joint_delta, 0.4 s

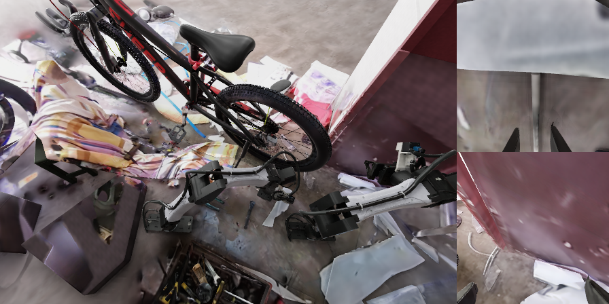R joints -74 66 78 -78 -52 -60, 185 -478 309, 83 -4 -56, -4 -100 1, 92. L joints -71 128 100 -54 -1 46, 157 -129 28, 7 -14 -99, -89 44 -13, 25. Camera -156 38 916, 51 3 -86, 6 -100 0

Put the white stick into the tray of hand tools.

R500500500500500500501 L501513482524497496499
